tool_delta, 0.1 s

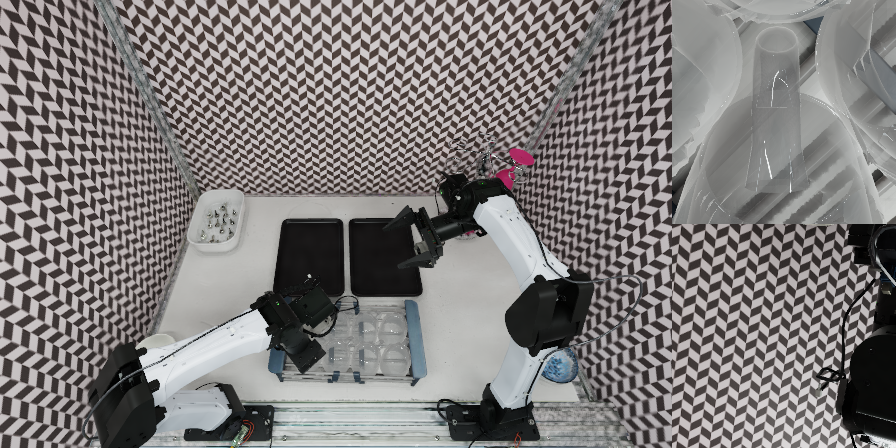R 131 590 415, -92 34 -19, 25 16 -95, 91. L -81 790 253, 10 99 8, 67 -1 -74, 68. Camera 887, 0 78 63, 100 0 0

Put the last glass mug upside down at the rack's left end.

R500500500500500500499 L495499511501497498459
